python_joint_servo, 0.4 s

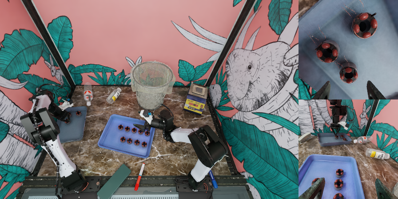R joints 33 97 39 47 -38 -14, 321 12 169, 34 93 -15, 94 -33 13, 80. L joints 27 126 105 -66 6 56, 387 513 56, 9 -7 -99, -44 -90 3, 54. Camera -125 -23 900, 63 -4 -77, -1 -100 4
right.servo_j([0.569, 1.695, 0.688, 0.820, -0.661, -0.252])
right.gripper.move(0.080)
left.servo_j([0.463, 2.206, 1.829, -1.148, 0.107, 0.983])
left.gripper.move(0.054)

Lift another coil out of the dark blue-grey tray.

left.servo_j([0.467, 2.205, 1.744, -1.057, 0.112, 0.998])
